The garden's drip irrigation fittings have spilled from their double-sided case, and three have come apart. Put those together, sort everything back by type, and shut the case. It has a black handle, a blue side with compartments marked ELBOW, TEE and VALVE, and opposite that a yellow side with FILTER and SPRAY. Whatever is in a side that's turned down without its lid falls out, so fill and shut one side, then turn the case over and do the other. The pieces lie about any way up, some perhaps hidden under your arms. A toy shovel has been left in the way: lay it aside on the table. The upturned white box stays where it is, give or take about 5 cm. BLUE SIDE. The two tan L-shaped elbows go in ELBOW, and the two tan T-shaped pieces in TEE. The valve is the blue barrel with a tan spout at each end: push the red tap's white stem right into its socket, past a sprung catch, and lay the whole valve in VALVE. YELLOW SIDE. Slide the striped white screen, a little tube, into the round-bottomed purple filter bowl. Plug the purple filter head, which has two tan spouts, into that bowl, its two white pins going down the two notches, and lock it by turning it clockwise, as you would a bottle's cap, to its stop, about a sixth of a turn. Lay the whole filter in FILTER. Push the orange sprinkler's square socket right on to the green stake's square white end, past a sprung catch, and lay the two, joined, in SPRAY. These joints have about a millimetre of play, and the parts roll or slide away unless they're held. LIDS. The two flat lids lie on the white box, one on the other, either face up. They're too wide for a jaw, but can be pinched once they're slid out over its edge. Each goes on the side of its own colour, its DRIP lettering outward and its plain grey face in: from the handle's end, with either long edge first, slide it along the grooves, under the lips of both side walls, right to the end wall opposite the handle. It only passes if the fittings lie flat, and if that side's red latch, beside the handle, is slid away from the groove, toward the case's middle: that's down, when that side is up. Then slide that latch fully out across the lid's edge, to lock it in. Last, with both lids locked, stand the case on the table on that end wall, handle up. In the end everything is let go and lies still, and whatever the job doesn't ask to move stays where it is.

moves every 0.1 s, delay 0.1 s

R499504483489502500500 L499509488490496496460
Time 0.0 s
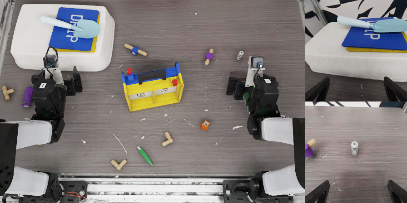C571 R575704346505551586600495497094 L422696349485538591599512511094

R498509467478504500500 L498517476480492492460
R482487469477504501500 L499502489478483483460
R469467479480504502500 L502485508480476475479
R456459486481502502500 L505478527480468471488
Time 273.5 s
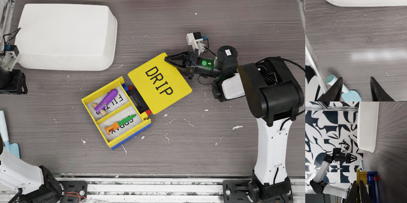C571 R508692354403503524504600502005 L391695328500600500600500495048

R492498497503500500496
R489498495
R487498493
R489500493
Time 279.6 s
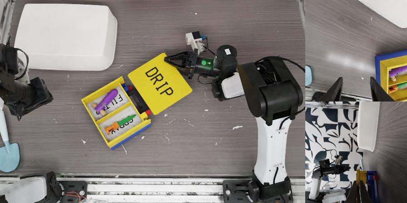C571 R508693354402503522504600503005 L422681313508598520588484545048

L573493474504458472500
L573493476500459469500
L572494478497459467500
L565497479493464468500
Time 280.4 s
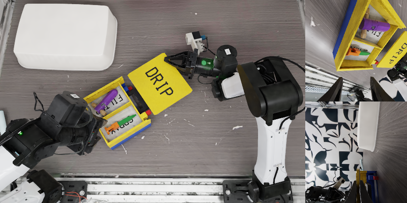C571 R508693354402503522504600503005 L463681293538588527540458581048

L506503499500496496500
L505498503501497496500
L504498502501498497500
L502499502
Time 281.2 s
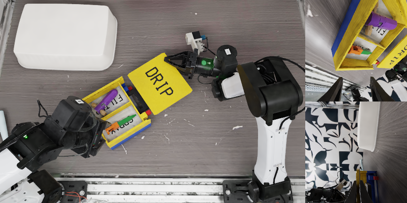C571 R508692354402503522504600504005 L465683292541587527534458584048

hold
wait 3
R498500499499501500496
R497499498498503499496
R494498496498502499496
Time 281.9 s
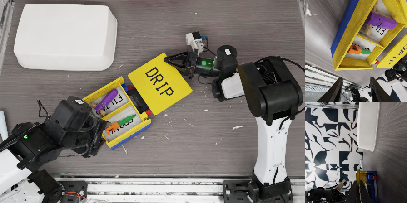C571 R508693354403503522504600503005 L465683292541587527534458584048

R491495496
R490497496
R488500494
R488502493
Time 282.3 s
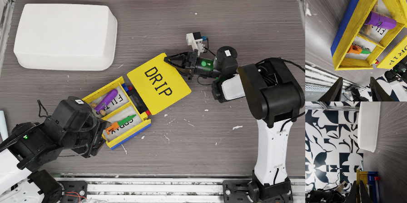C571 R507692353403503524504600503005 L465683292541587527534458584048

R489502495
R491501496
R492500496499499500496
R494500497
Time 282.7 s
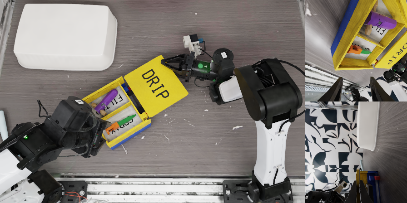C571 R505692352403504524505600502005 L465683292541587527534458584048

R495499498
R495499498
R495499498
R495499498
R496499498
R498499499
hold
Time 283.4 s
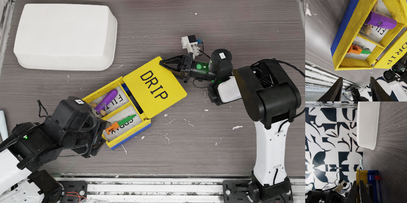C571 R504692351403504523505600502005 L465683292541587527534458584048

hold
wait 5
R499500500501500501496
R497500499
R497500499
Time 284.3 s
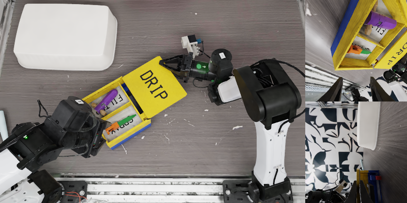C571 R504692351403504523504600502005 L465683292541587527534458584048

R496501499
R498503499
R499504500
R500506500
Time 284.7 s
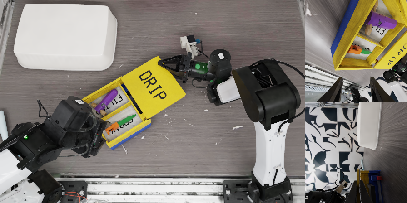C571 R503692351403504523504600502005 L465683292541587527534458584048

R500508500
R500508500
R500509500
R500509499
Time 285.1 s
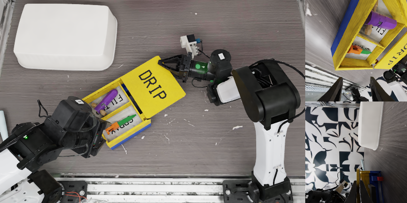C571 R503691351403503523504600503005 L465683292541587527534458584048

R500509499
R500510500
R500510499
R500509500
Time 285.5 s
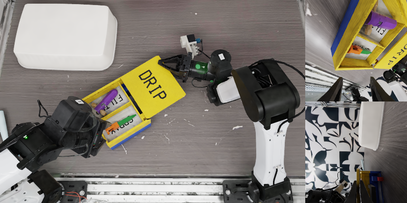C571 R503691351403502523503600504005 L465683292541587527534458584048

R500505500
hold
hold
hold
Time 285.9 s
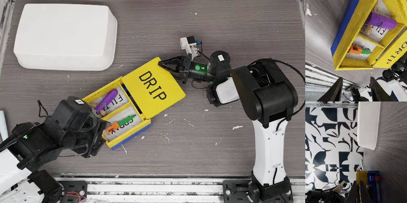C571 R503693351403503523503600502005 L465683292541587527534458584048

R499503500
R499504500501499499496
R498504499
R498504499
R497504498
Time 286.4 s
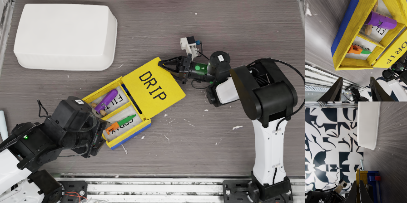C571 R503693351403503523503600502005 L465683292541587527534458584048

R496504497
R494504497
R493504496
R493504496
R493504495
R494504495
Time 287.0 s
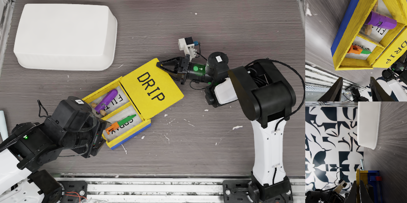C571 R501693350403503523503600502005 L465683292541587527534458584048

R493503495
R496504496
R498503497
R500503498
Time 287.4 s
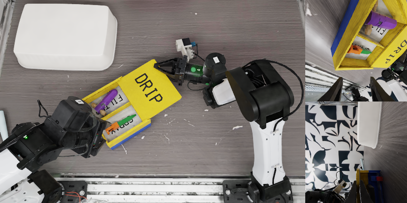C571 R499693349403503522503600502005 L465683292541587527534458584048

R500504498
R500504498
R500504498
R500503498
R500503498
R500503498
R500503499
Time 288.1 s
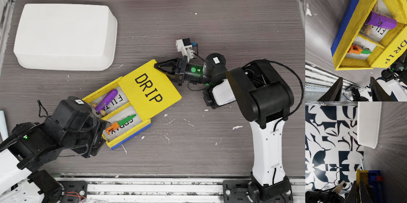C571 R500693349403503523503600502005 L465683292541587527534458584048

R500503499
R499503499
R499503499
R497501498
R495500498501501500496
R492500496500501501496
R489500495
R488500494
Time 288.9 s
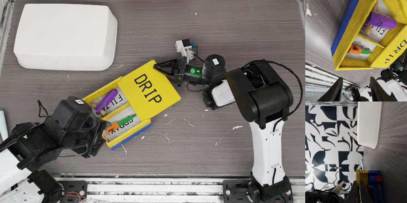C571 R499694348403503523503600502005 L465683292541587527534458584048

R489501495
R491502495499500501496
R492502495
R495502496
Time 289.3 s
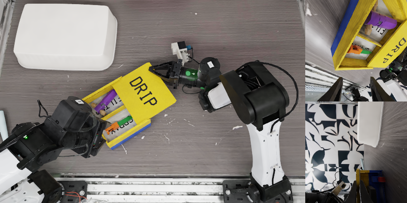C571 R495694346403502523503600502005 L465683292541587527534458584048

R497502498
R499502499
R499502499
R499502499
R499502499
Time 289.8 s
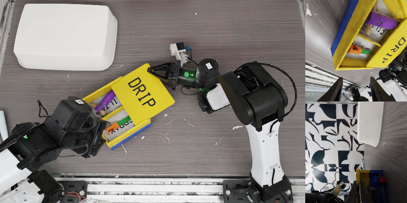C571 R494694345403502524503600502005 L465683292541587527534458584048

R499502499
hold
hold
hold
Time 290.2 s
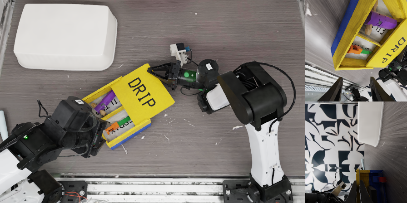C571 R494694345403502524502600502005 L465683292541587527534458584048

hold
R499501500500499500526 L494500499502510505500
R500501500500499500526 L489500497504519510500
R500498500499498501519 L483498501505526514500
R502491502 L480495507507529516500
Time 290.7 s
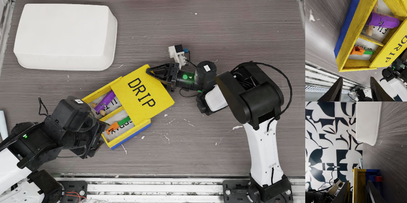C571 R493696344403503523504600504029 L463684291539589524544459580048

R510493499499498501500 L479492512508530516500
R516496496499497500500 L478492513508531516500
R530499495503498494500 L477492514508531516500
R543499498508500488500 L476493515508531517500
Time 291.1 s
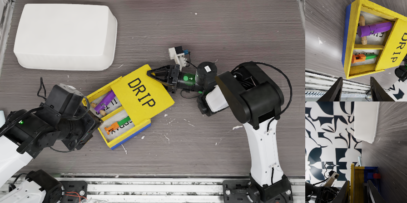C571 R495698343402504521505600504029 L457682296531593521568463564048

R539503507516500479500 L474493516508531518500
R530511514523500472500 L473493517508531518500
R515516514528494467500 L471492519509531519500
R508519513530490464500 L470492520509532519500
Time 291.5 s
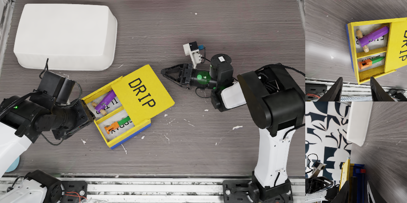C571 R506699346405519525525594522030 L450681300523596519587471541048

R507517510532484463500 L469492521509532520500
R507515504532479462500 L468491523509532520500
R507511495531472462500 L468491524508531519500
R508506489530467462500 L468491525508529518500
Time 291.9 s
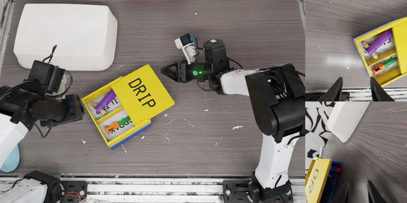C571 R507705351413544522548567556030 L442680306512597521598485513048

R510497481528460465500 L469491524507523515500
R513490475525455466500 L470491523506517512500
R516482468522449470500 L476491520504509507500
R518479461518446472500 L481492516503504504500
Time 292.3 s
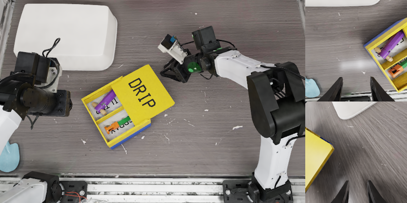C571 R507705350426567509536527589030 L433679311505597523600496494048

R521476454512442476500 L489494512503501502500
R524476448507440478500 L494494509
R522477452504441483500 L497494508
R520476456503443487500 L497494508
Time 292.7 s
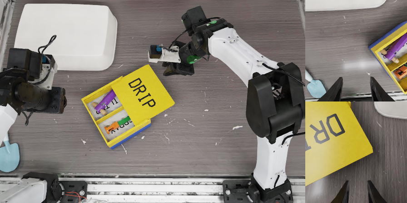C571 R508695345443582492484498599030 L429678313503597523600498493048

R512489471501460492500 L497494508
R505502484500476496500 L497494508
R504515488496491497500 L498495507
R502521492494500497500 L498497506
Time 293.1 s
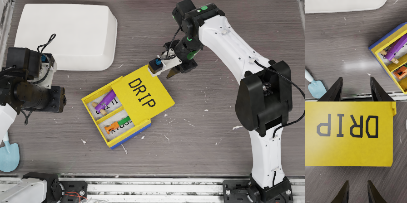C571 R508693342455587480445491583030 L429677314503597525600498493048

R503516490493503497500 L499499503
R505513487492504497500 L499500502
R505507488492504497500
R505503490492505497500
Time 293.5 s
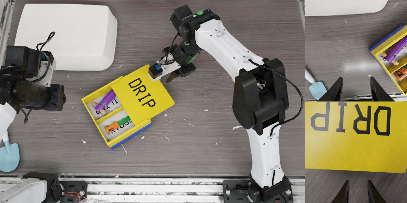C571 R508698341457587478443492582030 L429677315503597526600499493048

R504500491493505498500
R504499491493505498500
R504499491493504498500
R504499490493504498500
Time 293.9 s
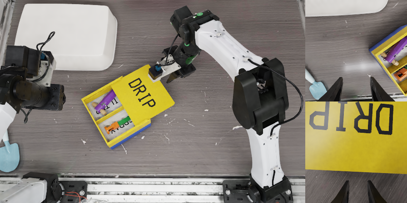C571 R508699341457587478443492582030 L429677315503597526600499493048

R504499491493504498500
R504499491494504498500
R503499493495503499500
R502498495497501500500
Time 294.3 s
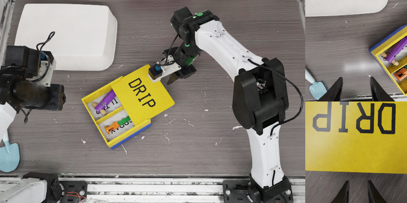C571 R509699339458587476445496583030 L429677315503597526600499493048

R500497498
R499497500
R498497501
R499497502
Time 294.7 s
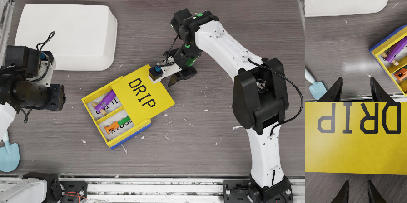C571 R509699338458587474446499584030 L429677315503597526600499493048

R499498502
R499498502
R499498502
R499498502
R499498502
R499498502
R499498502
R499499501
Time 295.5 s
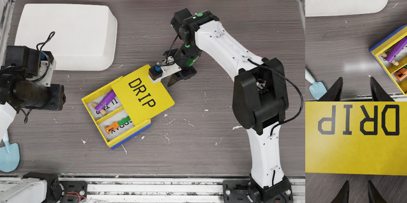C571 R509699338458587474446499584030 L429677315503597526600499493048

hold
hold
hold
R495500499499502502471
R489499497499503504471
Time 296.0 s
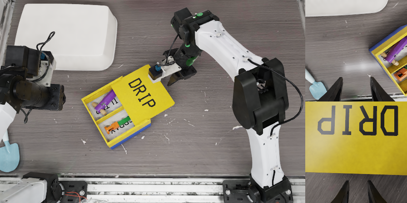C571 R509699338457587474445498584021 L429677315503597526600499493048

R483499492498503504488
R480500487498504503500
R476497483499503501500
R476494483
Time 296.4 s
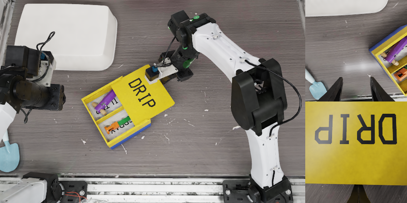C571 R505700336455585472447499585000 L429677315503597526600499493048

R474488486502503501500
R473486487502503502500
R470488486502503502500
R468491483501503502500
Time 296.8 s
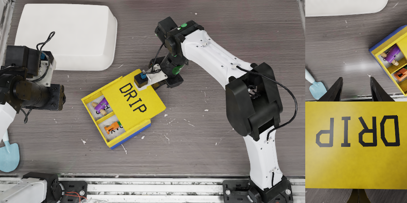C571 R497699331456585472447500585000 L429677315503597526600499493048

R470492483501502502500
R474492484
R479492488502502502500
R483492490502502502500
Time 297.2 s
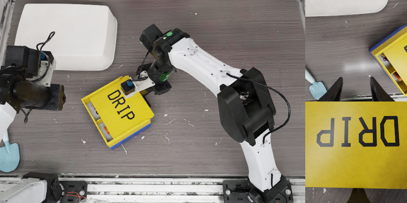C571 R489699325456585471446501584000 L429677315503597526600499493048

R486492492
R488492493502500502500
R494492495
R499491497502499502500
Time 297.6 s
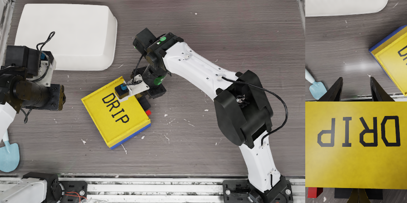C571 R486699323456585471446501584000 L429677315503597526600499493048

R508489500503499502500
R518487503503499503500
R523483494503500503500
R525482486503501502500
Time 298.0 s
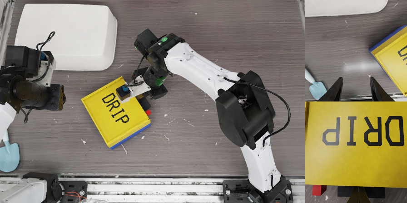C571 R488699322456585471445500584000 L429677315503597526600499493048

R523482479502501502500
R518483477503501502500
R513488483503500502500
R510492487
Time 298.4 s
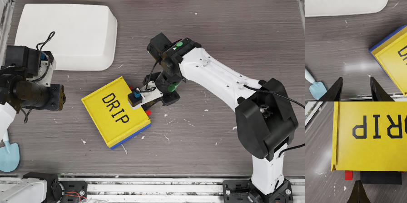C571 R496694315456585471446501584000 L429677315503597526600499493048

R504495495
R502497498
R500496501
R500496501
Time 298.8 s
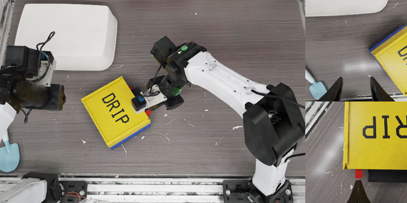C571 R498693312456585471446501584000 L429677315503597526600499493048

R500496501
R500496501
R499498501
hold
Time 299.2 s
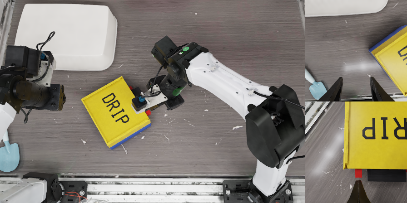C571 R497692312455585473446498584000 L429677315503597526600499493048

hold
hold
hold
hold
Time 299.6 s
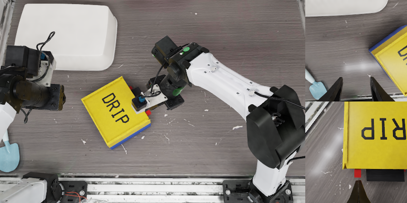C571 R497692313454585473446497584000 L429677315503597526600499493048

R501501501500501499526
R501501502500501499526
R498504502501502498519
R495506501503502498500
R493511499503502498500
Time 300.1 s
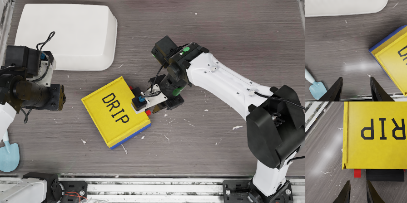C571 R497692313454585474447497585026 L429677315503597526600499493048

R491515496502501498500
R493513495501500498500
R496510497500500498500
R499508499
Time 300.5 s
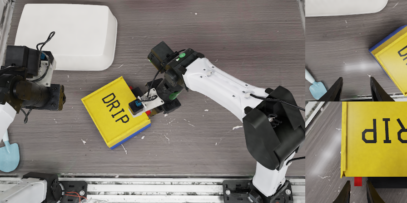C571 R495695311455585475447497585026 L429677315503597526600499493048

R500508500
R501507500
R501507500
R501507500
R501507500
R500507499
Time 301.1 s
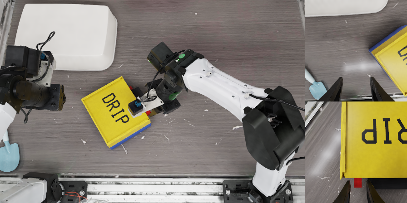C571 R495696311455585475447497585026 L429677315503597526600499493048

R500506499
R500506499
R501505500
R501504500
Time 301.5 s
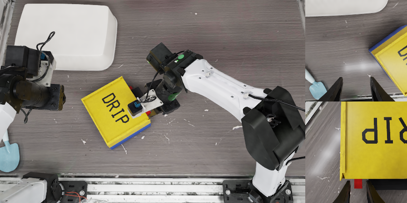C571 R495696311456586475447497585026 L429677315503597526600499493048

hold
hold
hold
R500500500500500500474
